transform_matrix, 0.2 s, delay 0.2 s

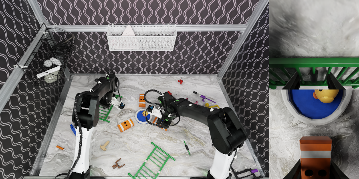R 319 -91 35, 13 23 -96, 87 -49 0, 44. L 458 250 15, 8 23 -97, -94 34 0, 48. Camera -125 56 891, 63 1 -78, 0 -100 -1
right matrix: 0.475 0.870 0.132 0.319 0.839 -0.493 0.230 -0.091 0.265 0.001 -0.964 0.035; gripper: 0.044
left matrix: -0.327 -0.942 0.080 0.458 -0.913 0.336 0.233 0.250 -0.246 0.003 -0.969 0.015; gripper: 0.048

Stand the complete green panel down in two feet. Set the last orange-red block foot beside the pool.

right matrix: 0.485 0.867 0.115 0.315 0.839 -0.499 0.219 -0.093 0.247 -0.010 -0.969 0.018; gripper: 0.034
left matrix: -0.327 -0.942 0.080 0.458 -0.912 0.337 0.233 0.250 -0.246 0.003 -0.969 0.016; gripper: 0.038
